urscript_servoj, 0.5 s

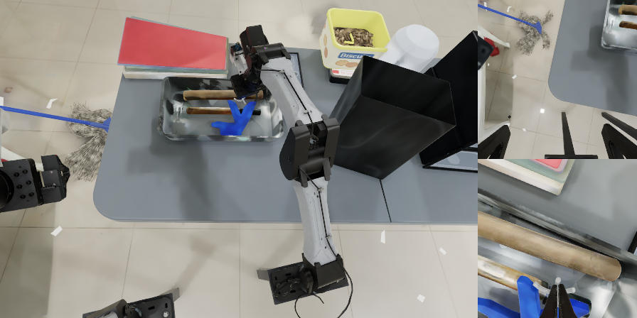R joints 6 146 141 -62 -3 -7, 578 -166 87, 38 8 -92, 23 -97 1, 3. L joints 14 76 98 -84 5 12, 269 279 318, 49 2 -87, 0 -100 -3, 94. Camera 75 13 724, 38 -17 -91, -21 -97 9
servoj([0.0990, 2.5408, 2.4577, -1.0899, -0.0448, -0.1268]) # right
rq_move(246) # right
servoj([0.2362, 1.3180, 1.7159, -1.4659, 0.0928, 0.2137]) # left
rq_move(0) # left

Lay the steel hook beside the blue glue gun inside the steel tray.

servoj([0.0989, 2.5256, 2.4780, -1.1011, -0.0436, -0.1275]) # right
rq_move(255) # right
